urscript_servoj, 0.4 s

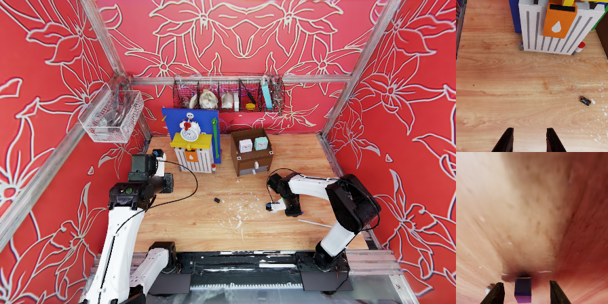R joints 31 97 49 -54 19 -54, 211 -246 18, -1 -39 -92, 100 -7 2, 42. L joints -1 51 66 -65 0 -1, 230 301 270, 65 -1 -76, 0 -100 1, 29. Camera -153 63 862, 66 0 -75, -1 -100 -1
servoj([0.5353, 1.6906, 0.8602, -0.9483, 0.3268, -0.9451]) # right
rq_move(140) # right
servoj([-0.0165, 0.8899, 1.1489, -1.1324, -0.0083, -0.0133]) # left
rq_move(176) # left

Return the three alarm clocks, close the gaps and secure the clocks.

servoj([0.5304, 1.6938, 0.8503, -0.9447, 0.3380, -0.9481]) # right
rq_move(138) # right
rq_move(174) # left
